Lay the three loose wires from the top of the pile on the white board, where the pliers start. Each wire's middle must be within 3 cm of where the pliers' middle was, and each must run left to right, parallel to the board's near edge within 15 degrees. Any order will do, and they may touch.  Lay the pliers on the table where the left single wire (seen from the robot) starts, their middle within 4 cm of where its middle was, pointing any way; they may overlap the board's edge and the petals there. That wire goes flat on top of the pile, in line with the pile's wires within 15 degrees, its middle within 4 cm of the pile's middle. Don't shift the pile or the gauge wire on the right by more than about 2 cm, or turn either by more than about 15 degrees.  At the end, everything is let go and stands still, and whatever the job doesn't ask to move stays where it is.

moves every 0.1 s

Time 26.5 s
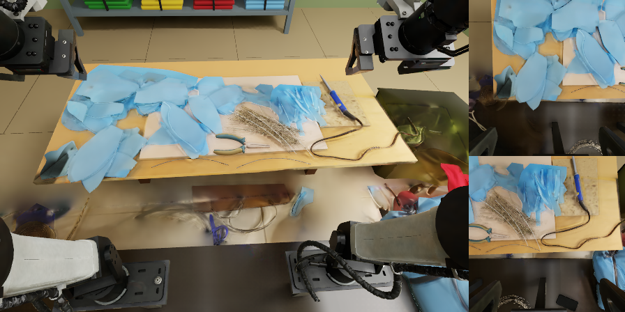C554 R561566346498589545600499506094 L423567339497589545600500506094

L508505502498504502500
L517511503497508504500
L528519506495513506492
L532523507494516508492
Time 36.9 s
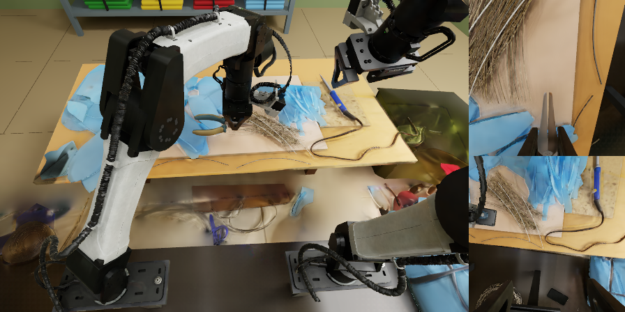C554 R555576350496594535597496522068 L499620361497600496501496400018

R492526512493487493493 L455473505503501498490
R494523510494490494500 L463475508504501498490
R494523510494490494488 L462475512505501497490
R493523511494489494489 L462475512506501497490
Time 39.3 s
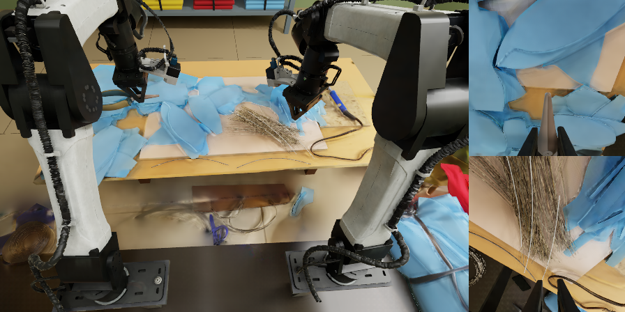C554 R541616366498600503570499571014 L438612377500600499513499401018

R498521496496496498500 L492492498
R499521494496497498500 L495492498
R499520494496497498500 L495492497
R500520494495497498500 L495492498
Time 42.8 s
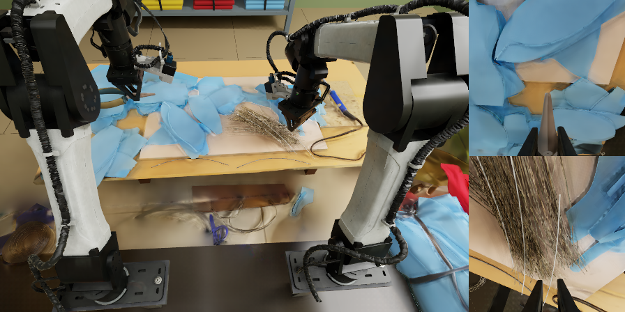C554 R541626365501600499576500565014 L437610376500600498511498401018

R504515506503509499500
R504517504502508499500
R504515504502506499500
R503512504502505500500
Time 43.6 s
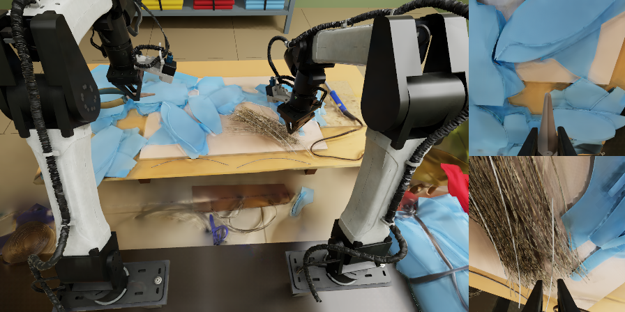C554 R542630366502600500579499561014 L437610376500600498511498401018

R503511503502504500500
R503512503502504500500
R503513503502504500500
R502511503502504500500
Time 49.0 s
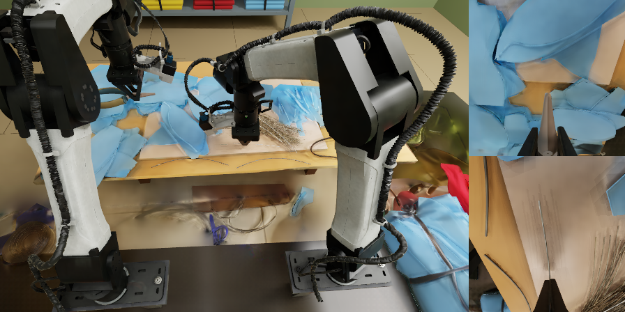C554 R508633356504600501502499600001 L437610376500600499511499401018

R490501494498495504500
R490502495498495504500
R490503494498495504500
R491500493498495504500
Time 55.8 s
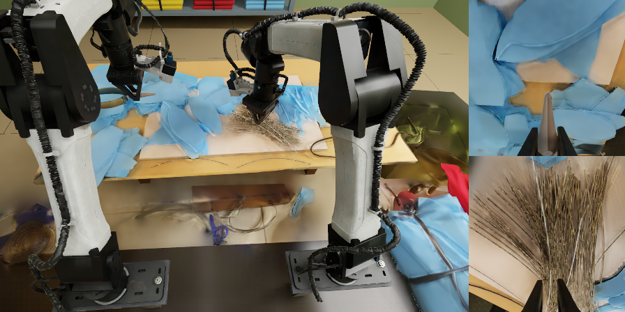C554 R519629374500600499563501577014 L437610376500600499511499401018

R499510502
R499509501
R500509501
R500508501
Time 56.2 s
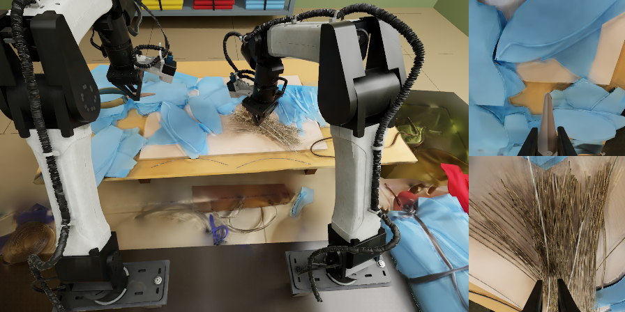C554 R519631374500600500563500577014 L437610376500600499511499401018

R500509501
R500510500
R500508501
R500506500
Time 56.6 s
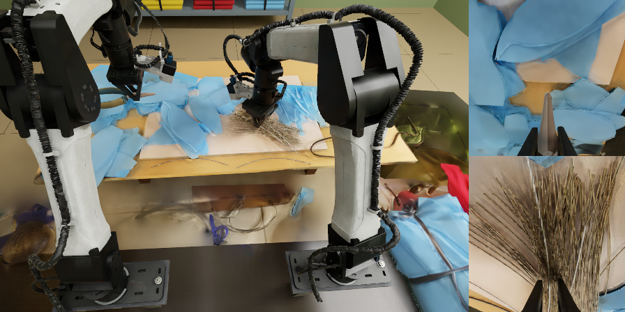C554 R519633374500600500563500577014 L437610376500600499511499401018

R499504501
R500503500
R500503500
R500503500
R500503500
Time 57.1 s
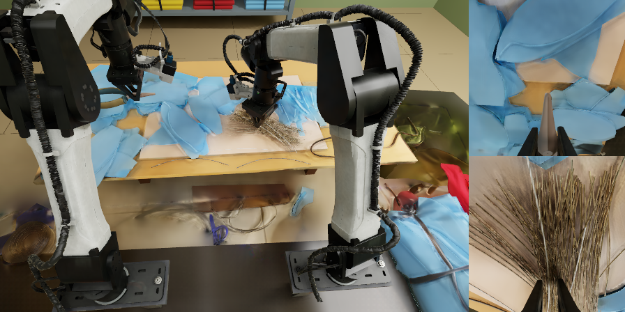C554 R519633374500600500563500578014 L437610376500600499511499401018

R500503500
R500502500
R500502500
R500502500
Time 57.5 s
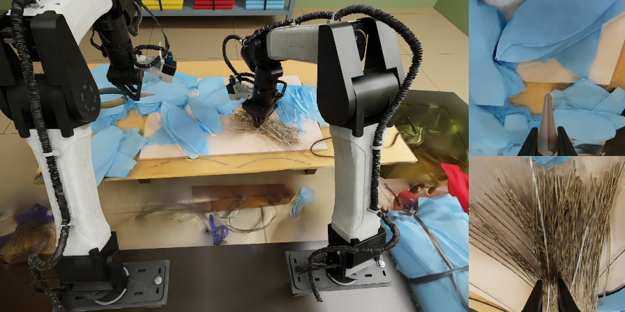C554 R519633374500600500562500579014 L437610376500600499511499401018

R500502500
R500502500
hold
R500501500
R500501500499500500485
R500501500499500500485
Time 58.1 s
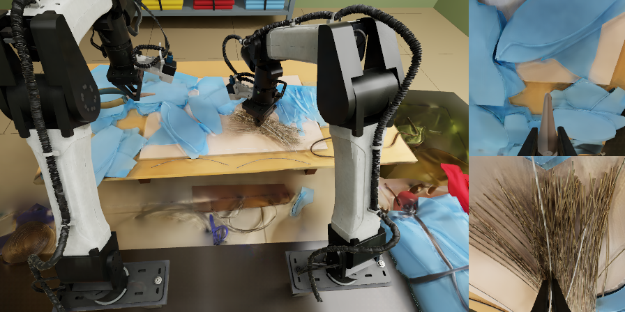C554 R519633374500600500561500579004 L437610376500600499511499401018

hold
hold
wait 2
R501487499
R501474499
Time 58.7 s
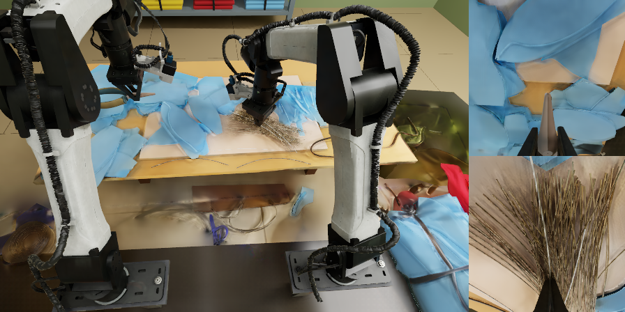C554 R519633374500600499561500579001 L437610376500600499511499401018

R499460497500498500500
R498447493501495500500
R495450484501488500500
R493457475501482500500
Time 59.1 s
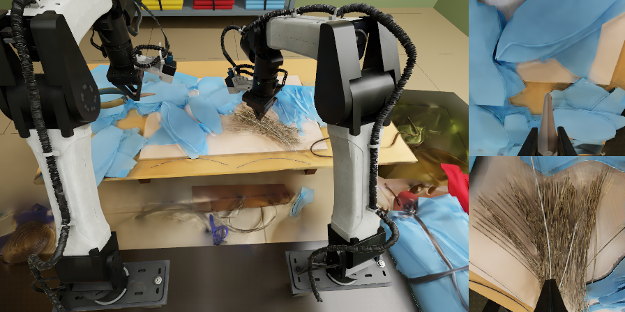C554 R519627375501600498557501582000 L437610376500600499511499401018

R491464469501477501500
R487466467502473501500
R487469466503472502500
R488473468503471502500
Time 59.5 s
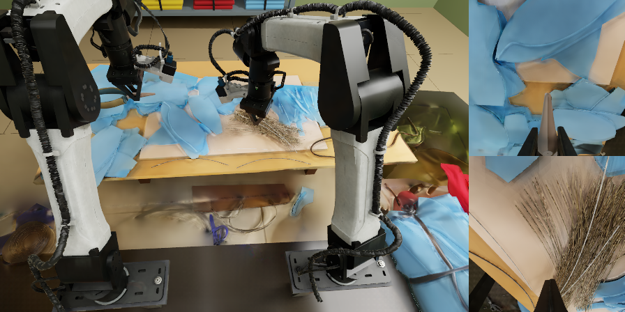C554 R515625366502600495536504593000 L437610376500600499511499401018

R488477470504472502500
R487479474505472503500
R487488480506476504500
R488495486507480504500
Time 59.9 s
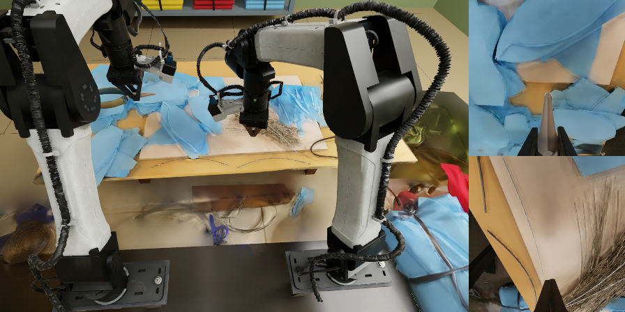C554 R513627358504600492512507599000 L437610376500600499511499401018

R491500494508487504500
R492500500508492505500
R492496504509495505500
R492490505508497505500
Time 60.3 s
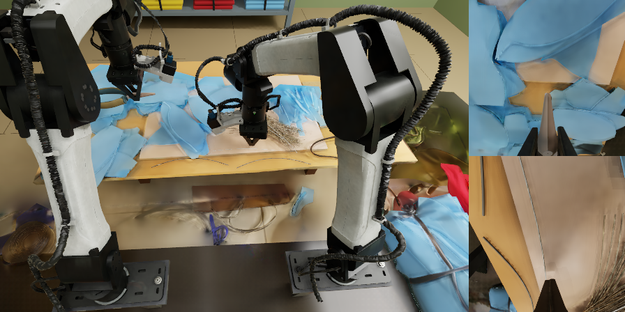C554 R513633356504600493504507600000 L437610376500600499511499401018

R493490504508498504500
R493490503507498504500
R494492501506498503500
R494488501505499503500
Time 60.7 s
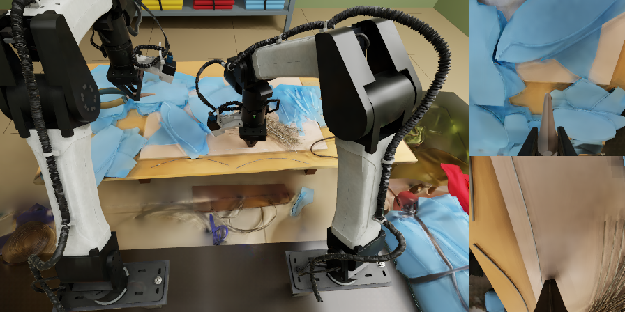C554 R512635357503600495504505600000 L437610376500600499511499401018

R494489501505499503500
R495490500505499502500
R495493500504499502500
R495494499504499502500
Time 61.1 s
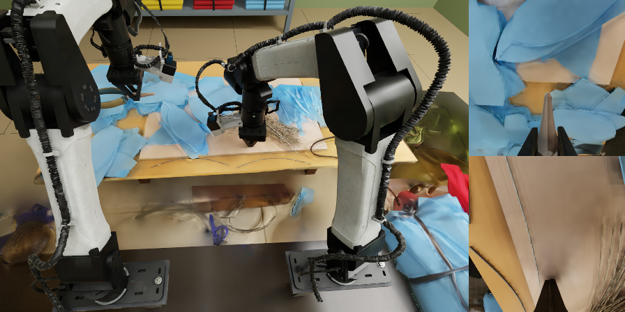C554 R512636357502600496504504600000 L437610376500600499511499401018

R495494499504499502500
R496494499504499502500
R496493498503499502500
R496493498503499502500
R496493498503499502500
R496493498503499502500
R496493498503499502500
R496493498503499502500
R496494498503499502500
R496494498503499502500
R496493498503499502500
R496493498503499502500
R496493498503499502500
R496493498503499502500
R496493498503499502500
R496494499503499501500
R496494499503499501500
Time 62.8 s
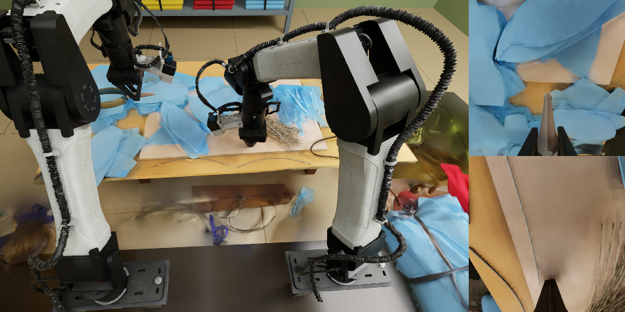C554 R512636357502600498503502600000 L437610376500600499511499401018

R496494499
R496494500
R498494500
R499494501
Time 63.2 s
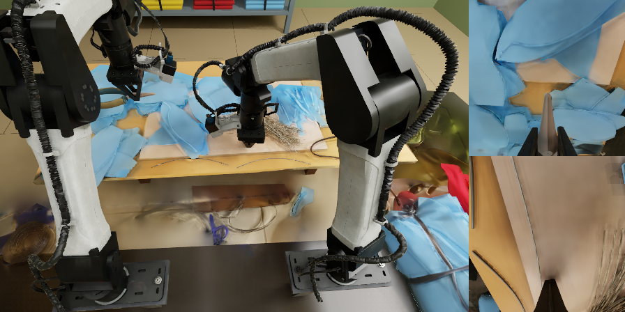C554 R511636357502600499502501600000 L437610376500600499511499401018

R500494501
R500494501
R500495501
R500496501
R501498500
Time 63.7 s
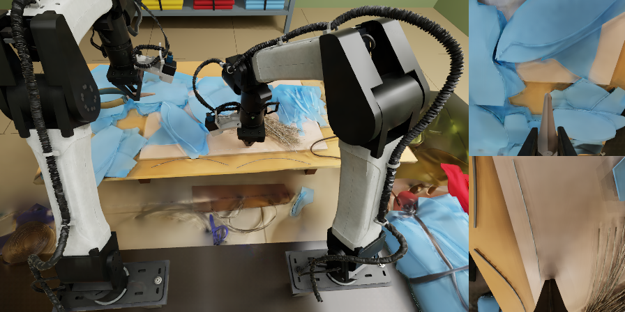C554 R511635357501600500502500600000 L437610376500600499511499401018

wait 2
R501484501
R501469501499501500500
R504460509500509500514
R509459516500516500507
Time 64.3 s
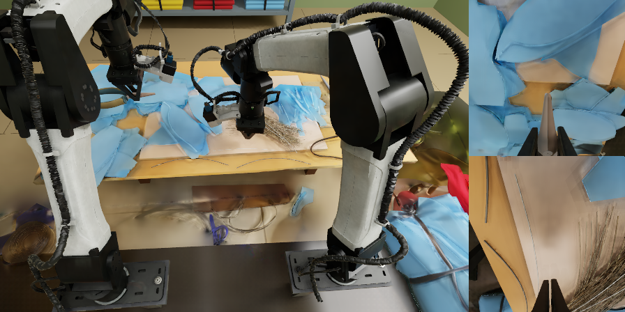C554 R510626359499600502504498600006 L437610376500600499511499401018

R515473519498523499512
R520487519496527498506
R519500517494529498506
R518510518493529498500
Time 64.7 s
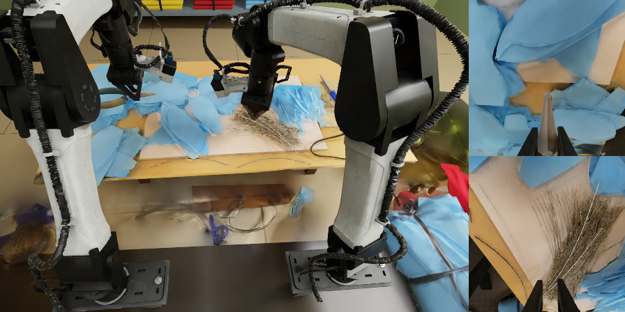C554 R514616367498600506529495596014 L437610376500600499511499401018

R516517518492528497500
R514518517493525498500
R511517514494521498500
R508520508495515498500
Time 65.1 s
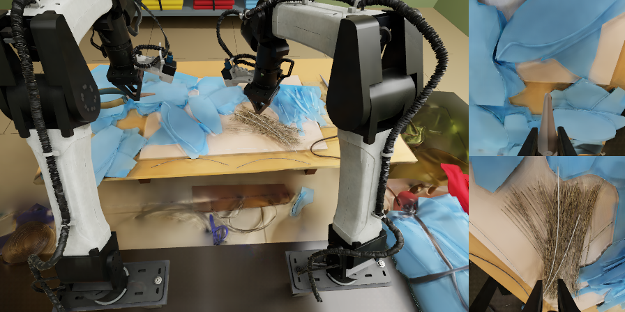C554 R518617373499600504550497587014 L437610376500600499511499401018

R505522505495511498500
R504524503495508498500
R504526504496506498500
R504526505496505498500
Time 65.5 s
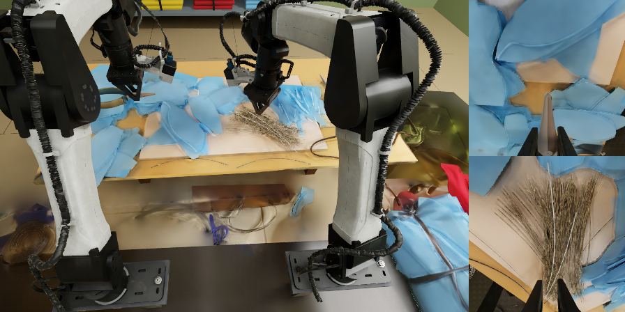C554 R518619373499600502555499584014 L437610376500600499511499401018

R504528505497505498500
R504528506497505498500
R503526505497504499500
R504525504497503498500
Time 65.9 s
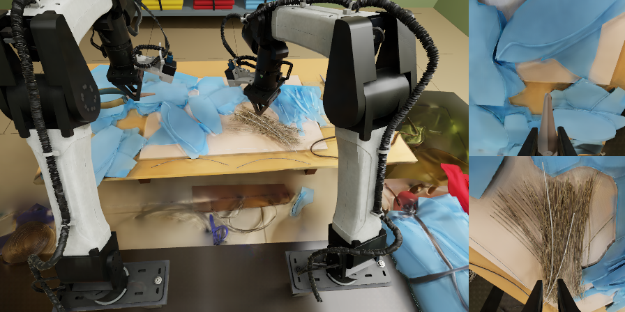C554 R518620374499600502557499582014 L437610376500600499511499401018

R503524504497502498500
R503524503497502498500
R503524503497502498500
R503520502497502498500
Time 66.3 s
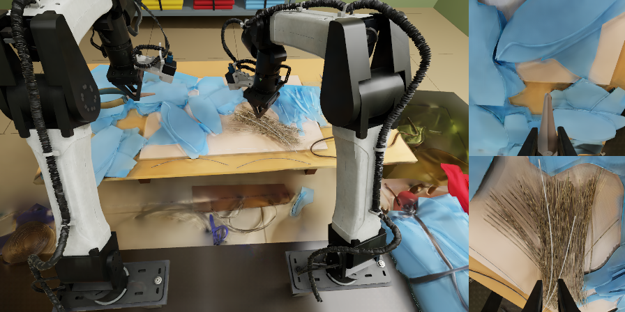C554 R519624374500600500558500581014 L437610376500600499511499401018

R503512501
R501503502
hold
hold
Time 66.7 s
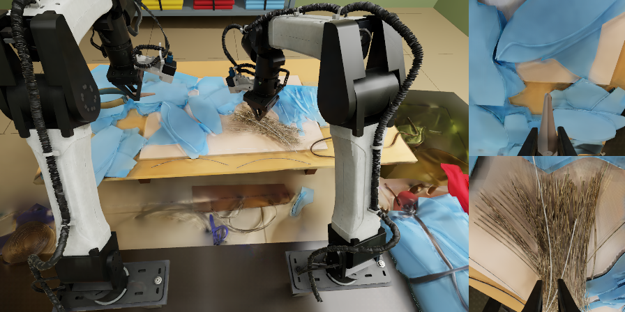C554 R519626375500600499559501581014 L437610376500600499511499401018

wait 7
R497504502500498500500
R495508503500497500500
R494509504500496500500
R495512504501497501500
R496511504501497501500
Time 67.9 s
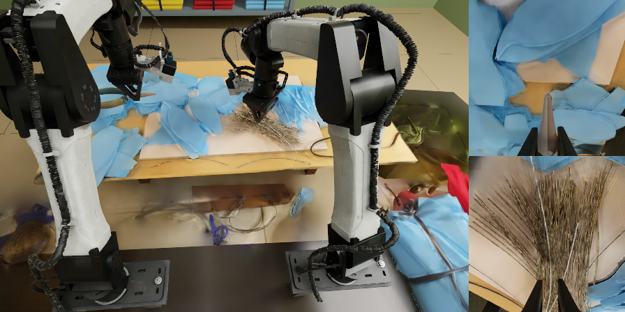C554 R519629375500600499559501581014 L437610376500600499511499401018

R496511504501497501500
R497509502
R498509501
R498509499
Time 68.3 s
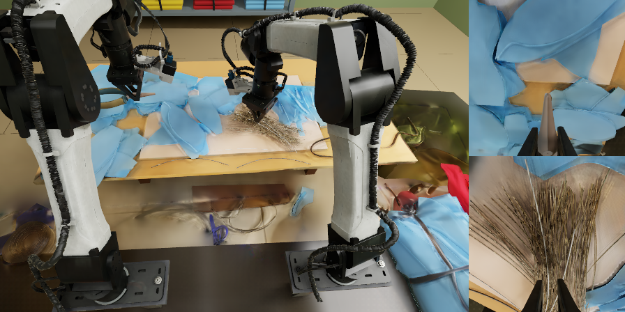C554 R518629376500600500559500581014 L437610376500600499511499401018

R499510499
R499511499
R498511500
R498511500
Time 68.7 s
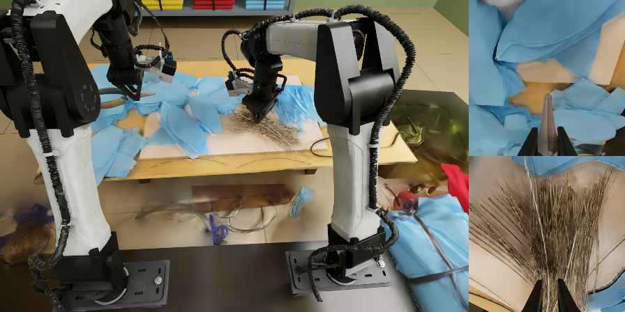C554 R518631376500600500559500581014 L437610376500600499511499401018

R498512499
R499510499
R499509499
R498507500
